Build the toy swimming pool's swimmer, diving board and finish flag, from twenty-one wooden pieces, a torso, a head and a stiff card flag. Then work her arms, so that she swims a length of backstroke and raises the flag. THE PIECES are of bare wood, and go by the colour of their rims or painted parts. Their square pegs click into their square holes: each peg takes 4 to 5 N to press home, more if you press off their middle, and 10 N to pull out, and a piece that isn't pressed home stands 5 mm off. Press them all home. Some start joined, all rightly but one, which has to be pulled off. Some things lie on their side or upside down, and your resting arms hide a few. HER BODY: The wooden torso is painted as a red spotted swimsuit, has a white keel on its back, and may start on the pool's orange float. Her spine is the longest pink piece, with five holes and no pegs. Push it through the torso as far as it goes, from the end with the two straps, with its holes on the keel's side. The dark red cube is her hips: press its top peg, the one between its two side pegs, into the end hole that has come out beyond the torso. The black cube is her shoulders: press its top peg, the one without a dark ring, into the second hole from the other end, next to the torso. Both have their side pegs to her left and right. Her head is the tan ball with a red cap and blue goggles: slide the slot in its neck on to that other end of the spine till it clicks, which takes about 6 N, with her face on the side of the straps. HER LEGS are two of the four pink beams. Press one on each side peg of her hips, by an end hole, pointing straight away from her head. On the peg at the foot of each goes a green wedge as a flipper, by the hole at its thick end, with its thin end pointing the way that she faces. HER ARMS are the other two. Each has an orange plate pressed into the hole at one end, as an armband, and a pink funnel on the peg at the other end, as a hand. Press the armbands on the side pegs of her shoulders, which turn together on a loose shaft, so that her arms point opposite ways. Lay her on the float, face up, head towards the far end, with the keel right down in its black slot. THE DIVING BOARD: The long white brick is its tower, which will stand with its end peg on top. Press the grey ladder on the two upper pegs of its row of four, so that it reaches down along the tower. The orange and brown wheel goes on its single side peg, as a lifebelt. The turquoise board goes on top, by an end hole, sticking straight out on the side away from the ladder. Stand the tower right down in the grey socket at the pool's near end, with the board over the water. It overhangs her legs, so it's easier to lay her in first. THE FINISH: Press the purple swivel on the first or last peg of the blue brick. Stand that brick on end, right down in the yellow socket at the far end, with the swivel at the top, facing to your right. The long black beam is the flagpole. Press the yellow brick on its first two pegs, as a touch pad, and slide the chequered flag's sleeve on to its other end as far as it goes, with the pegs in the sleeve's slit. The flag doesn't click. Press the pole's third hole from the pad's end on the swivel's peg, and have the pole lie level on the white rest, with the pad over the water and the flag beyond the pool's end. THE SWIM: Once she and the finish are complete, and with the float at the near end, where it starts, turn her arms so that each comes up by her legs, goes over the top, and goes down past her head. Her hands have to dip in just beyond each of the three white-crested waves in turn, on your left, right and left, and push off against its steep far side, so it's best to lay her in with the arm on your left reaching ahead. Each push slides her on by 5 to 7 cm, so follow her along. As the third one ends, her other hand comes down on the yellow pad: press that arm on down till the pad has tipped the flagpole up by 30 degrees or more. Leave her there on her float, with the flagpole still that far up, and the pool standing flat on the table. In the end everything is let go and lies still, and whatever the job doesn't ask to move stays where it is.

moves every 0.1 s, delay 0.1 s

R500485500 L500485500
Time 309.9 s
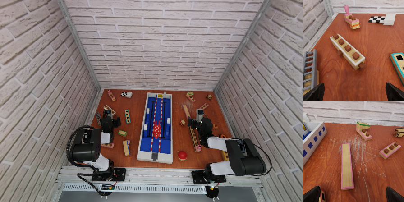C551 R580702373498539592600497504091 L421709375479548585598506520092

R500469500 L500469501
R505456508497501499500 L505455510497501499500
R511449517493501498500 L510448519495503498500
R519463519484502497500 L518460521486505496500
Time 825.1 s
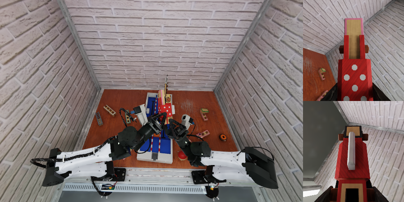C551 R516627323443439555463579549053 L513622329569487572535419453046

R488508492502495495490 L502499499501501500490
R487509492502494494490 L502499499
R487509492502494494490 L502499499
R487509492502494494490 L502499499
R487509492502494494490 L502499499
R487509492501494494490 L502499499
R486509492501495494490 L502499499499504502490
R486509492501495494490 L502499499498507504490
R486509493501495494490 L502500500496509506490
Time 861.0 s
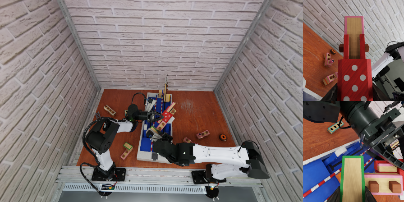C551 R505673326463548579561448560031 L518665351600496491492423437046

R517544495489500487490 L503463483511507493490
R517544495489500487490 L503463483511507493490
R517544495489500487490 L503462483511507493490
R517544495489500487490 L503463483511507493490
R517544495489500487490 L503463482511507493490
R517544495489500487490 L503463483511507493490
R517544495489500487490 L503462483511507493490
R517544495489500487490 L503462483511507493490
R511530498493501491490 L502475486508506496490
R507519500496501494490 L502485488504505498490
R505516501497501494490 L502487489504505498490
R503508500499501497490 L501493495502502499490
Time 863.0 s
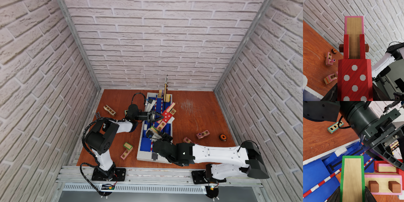C551 R505674326464548580561448560031 L518666351600498493494423437046

R497485501502500504490 L499508509497496501490
R497488501502500503490 L500506506497497501490
R498491501501500502490 L501503504498499500490
R499493501 L501501502
R499494501 L501501503499499500490
R499494500 L500501504
R499494500 L500501504
R499494500 L500501504
R499494500 L500501504
R499494500 L500501504
R499494501 L500501504
R499494501 L500501504
R499494500 L500501503
R499495500 L500501503
R499495500 L500501503
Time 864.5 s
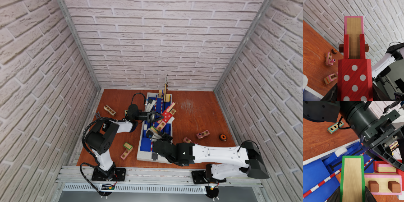C551 R505673326463548580561448560031 L518666351600498493494422437046

R499495501 L500501503
R499495501 L500501503
R499495501 L500501503
R499495500 L500501503
R499495500 L500501503
R499495500 L501501502
R499495500 L501501502
R499495500 L501501502
R500495501 L500501502
R500495501 L501501502
R500495501 L501501502
R499495500 L501501502
R499495500 L500501502
R499495500 L500501502
R499495501 L500501502
R501498501500501500490 L500500501
R502500501500501499490 L500499501501500500490
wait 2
R502500500500501499518
R502500500500500499518
R502500500500501499516
R502500500
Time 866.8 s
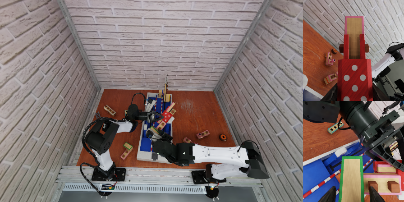C551 R504673326463548580561448560047 L518666351600498493494422437046

R502501500
R503501501
R509494488 L490494504501497500490
R514486475 L480489507500494500490
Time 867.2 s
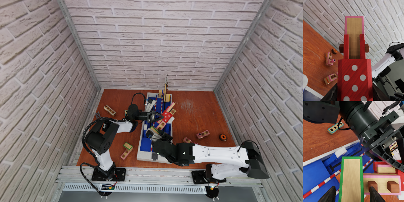C551 R505673326463548580562448559047 L518666351600498493494422437046

R516484470 L465482511500490500490
R516484474 L455476511501487499490
R515494486499503496508 L451477510500486500490
R512502493498503494508 L452480510498486500490
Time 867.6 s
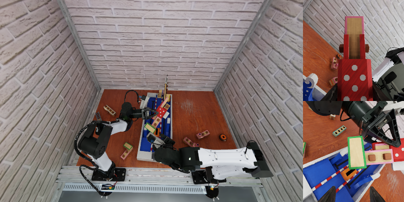C551 R506667317460546579562450561051 L505658357600496507502425434046

R509504496498502494505 L452483510496487501490
R506503496498502495500 L452486510494487501490
R500504495497501494500 L452487509494488501490
R496506495496500494500 L453487508493488500490
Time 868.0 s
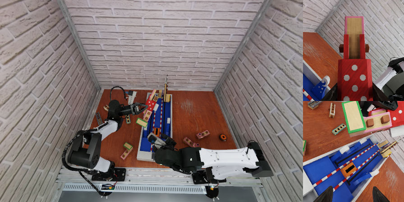C551 R507665316461548579562451561055 L489650363597496525514426434046

R480514495490499491500 L454486508493488500490
R467522494485497489500 L454484509494488499490
R451534494477496487500 L456481509495489499490
R446545495471496486500 L458478510497490499490
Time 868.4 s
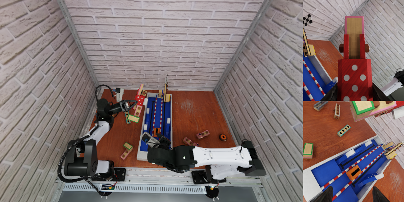C551 R495666316461556573559455566055 L473645368591497540524424439046

R446555496466496485500 L464479508497492499490
R449562493464497485500 L469481506497493499490
R457568490462498485500 L475485503497494499490
R464571488461499485500 L479486502498495500490
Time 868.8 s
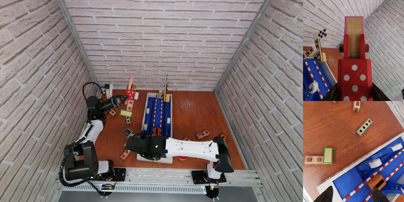C551 R473678319464577553556472578055 L461639372586497551531424443046

R476568487464500486500 L483488501498496500490
R485563487467501487500 L485488501499497500490
R496554485472501488500 L487490500499498500490
R499546485477501489500 L489491499500498500490
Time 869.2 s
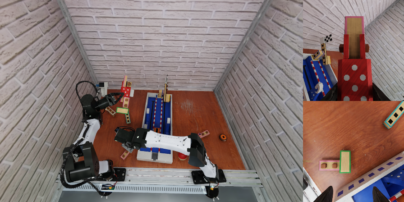C551 R462694319469590529555492583055 L455637373583498556534423446046

R504540486482501490500 L491492499
R506536488485501491500 L493492499500499500490
R509533490488501491500 L494492499
R509531492490501491500 L495493499499499499490
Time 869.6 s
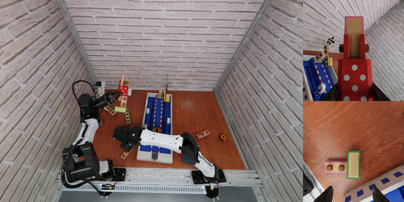C551 R460700318470594519555500584055 L452635374582497558535423446046

R509528493492501492500 L495494499
R510526494493501492500 L496495499
R510524494494501492500 L496494499
R510525495495501493500 L496494499499500500490
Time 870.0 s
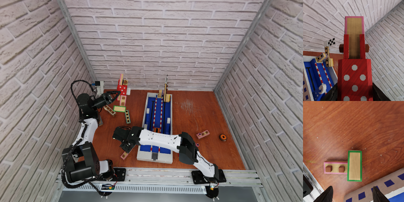C551 R460702318471594517555501584055 L451635374581497559536423447046

R510525495495501492500 L497495499
R510525495495501492500 L498497498
R511524494494501492500 L499497498
R511524494494501492500 L499497498
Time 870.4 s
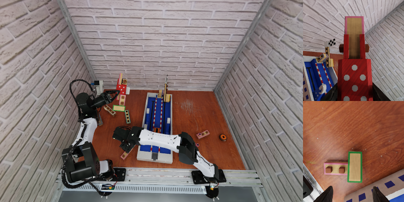C551 R459703318471594517555502584055 L450634375581498559536422448046

R511523494494501492500 L500497497
R511523494495501492500 L500497497
R511523494495501492500 L500496497
R511523494495501492500 L500496497
R511523494495501492500 L500496497
R511523494494501492500 L500496497
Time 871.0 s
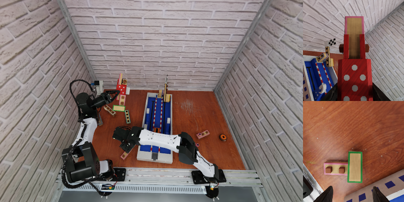C551 R459703318471594517555502584055 L450634375581498559536422449046

R511521494495501493500 L500496497
R511517495496501493500 L500496498
R511515496496501494500 L500496498
R511515496496501494500 L500497498
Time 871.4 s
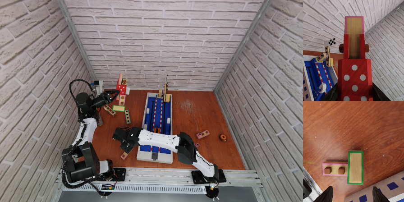C551 R459705318472595516555502583055 L450634374581498559536422448046

R511515495496501494500 L500498499
R511515496496501494500 L500498499
R510514496496501494500
R510514496496501494500
R510514496496501494500
R510513496496501494500
R510514496497501494500
R510513496497500494500
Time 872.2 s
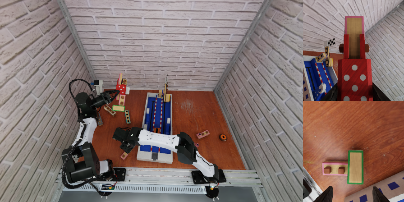C551 R460706317473595515556502583055 L450633374581498558536423448046

R509511496497500495500
R509511496497500495500
R509511496497500495500
R509511497498500495500
R509511497498500494500
R509511497498500495500
R509511497498500495500
R509511496498500495500
R508510496498500495500
R508510496497500495500
R508510496497500495500
R508510497498500495500
R508510497498500495500
R508510497498500495500
R508510497498500495500
R508510497498500495500
R508510497498500495500
R508510496497500495500
R508510496497500495500
R507509497498500496500
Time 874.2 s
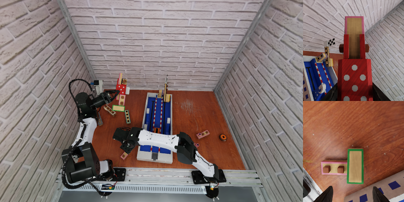C551 R461707317474596515556502583055 L450633374581498558536423448046

R506506498498500497500
R505505498499500497500
R505505498499500497500
R505505498499500497500
R505505498498500497500
R504512499498501497500
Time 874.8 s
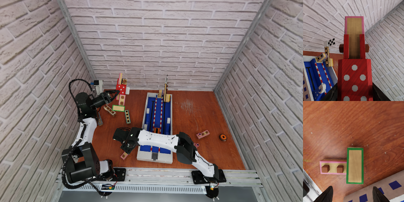C551 R461707317475596514556502583055 L450633374581498558536423448046

R503517501499501497500
R502520502
R501520502
R500518502
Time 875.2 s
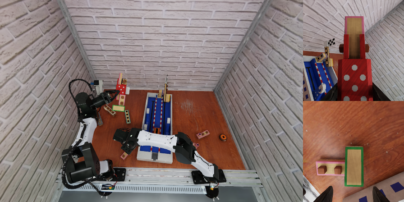C551 R462711317477596514556501583055 L450633374581498558536423448046

R499515501
R499514501
R498514501
R499515501
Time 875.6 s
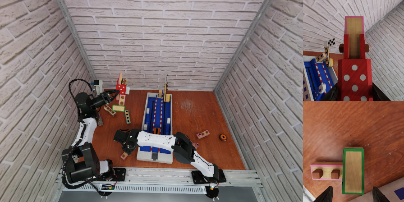C551 R461714317477596514556501583055 L450633374581498558536423448046

R499513501
R500510501
R500506501
R500505500
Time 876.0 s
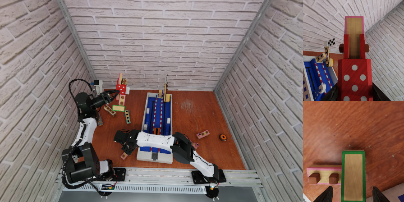C551 R461716317477596514556501583055 L450633374581498558536423448046

R500504500
R501504500
R501505500
R501505500
R501505500
R501505500
R501505500
R501504500
R501505500
R501505500
R501504500
R501505500
R501504500
R501504500
R501505500
R501505500
R501505500
R501505500
R501505500
R501504500
R502504500
R501503499
hold
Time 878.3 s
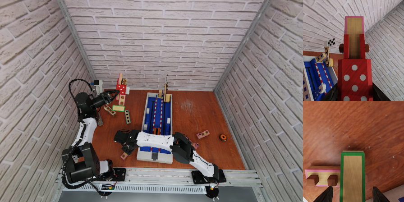C551 R461717318478597514556501583055 L450633374581498558536423448046

hold
hold
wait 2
R500500500500501500460
R500500500500501500460
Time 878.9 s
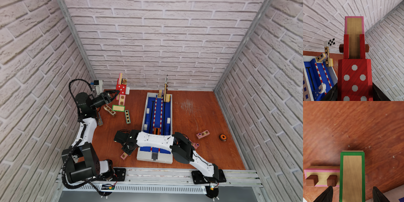C551 R461717318478597514556501583038 L450633374581498558536423448046

R500500500500501500463
R501500499500500500470
R501500499500500500470
R500500499500500500470
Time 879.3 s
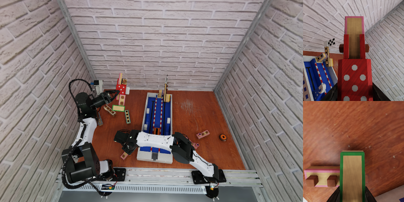C551 R461717318478597513557502582031 L450633374581498558536423448046

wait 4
R501488500 L504497505493500496490
R501475500 L507493510486501492490
R502468500501500500490 L513491516476501488490
R502463501502499501490 L516494521469501486490
R505465502505498500490 L518505523461501484490
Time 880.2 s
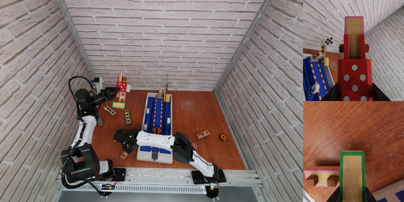C551 R461713318478597513557502582031 L453627376582500557529414457046

R509464503507497499490 L518516524457500484490
R514448506515495500490 L519523520454499485490
R517432508521492501490 L521525516453499486490
R523415508528488501490 L523525511454499487490
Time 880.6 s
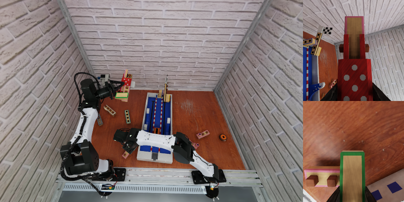C551 R465710319483597519555493583031 L460628383583510555517402493046

R527406508533486501490 L525526507454499488490
R531407510536485499490 L526529502454499490490
R533412513537486498490 L526530498453499491490
R533416515537487497490 L526531492453499493490
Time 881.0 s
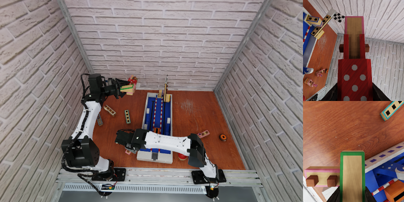C551 R473687320479588543543469585031 L467632384584523549508406532046

R533416516538487497490 L527532488453499494490
R531413516538487498490 L527533483453499496490
R530410515539487499490 L527534479453499497490
R530408514539487500490 L526534473453498499490
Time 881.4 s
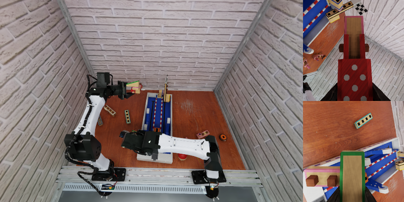C551 R482670323476572565528441576031 L475638381584538537504426567046

R530408513539488500490 L525535469452498501490
R529410512537489501490 L523534464452497503490
R527413512536490501490 L522534461452497504490
R523422510531491502490 L519535456453497506490
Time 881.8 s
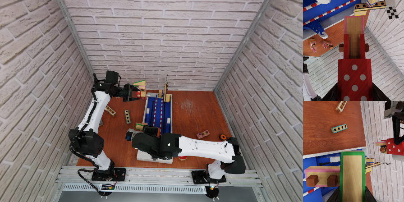C551 R491650326467551580515419557031 L483645373582553522504457590046

R520430507528493502490 L517534453453497507490
R516440507522495503490 L513530456458497508490
R514448507519497504490 L510527459462497508490
R513455508515498505490 L507522463468498506490
